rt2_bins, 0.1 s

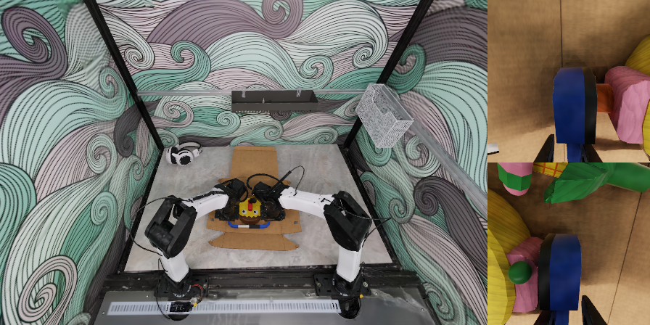R 264 -55 31, 12 0 -99, 3 -100 0, 22. L 265 141 32, 11 5 -99, -5 -100 -6, 23. Camera -128 62 890, 65 0 -76, -1 -100 -1

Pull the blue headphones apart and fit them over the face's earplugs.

0 128 128 128 128 128 128 191 128 128 128 128 128 128 192
